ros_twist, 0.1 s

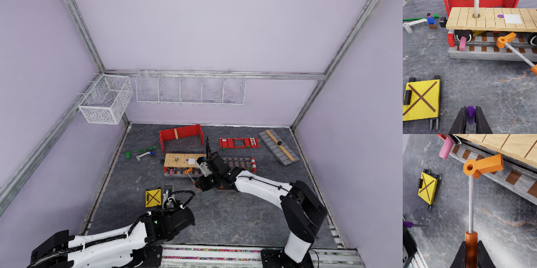R 279 70 86, 11 65 -75, 53 -68 -51, 13. L 207 180 103, 83 8 -55, 9 -100 -1, 10. Camera -51 50 859, 64 1 -77, 3 -100 1

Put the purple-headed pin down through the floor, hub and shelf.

right_twist: {linear: {x: 0.035, y: 0.001, z: 0.000}, angular: {x: 0.00, y: 0.00, z: 0.00}}
right_gripper: {position: 0.000}
left_twist: {linear: {x: 0.003, y: 0.003, z: 0.004}, angular: {x: 0.05, y: -0.03, z: -0.01}}
left_gripper: {position: 0.000}
